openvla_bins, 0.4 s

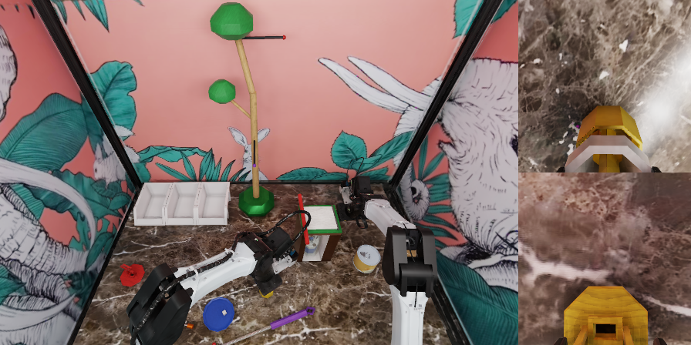R 338 164 1025, -4 29 96, 99 -9 7, 48. L 25 343 805, 14 64 76, 51 61 -60, 45. Camera 882, -1 -70 -71

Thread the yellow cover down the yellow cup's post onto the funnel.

128 128 128 129 128 128 133 127 134 133 128 128 128 0
